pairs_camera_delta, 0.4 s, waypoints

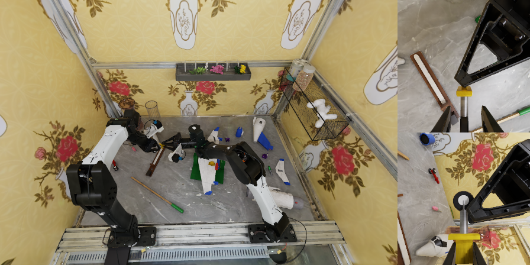R -176 62 841, -99 6 10, -11 -76 -64, 18. L -215 71 808, 46 39 80, 68 42 -60, 34. Camera 849, 0 -64 -77

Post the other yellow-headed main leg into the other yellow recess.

R: grip=-13 | L: position x=+6 y=+3 z=+11 rotation rx=+0.3 ry=-0.5 rz=+0.0 grip=+1
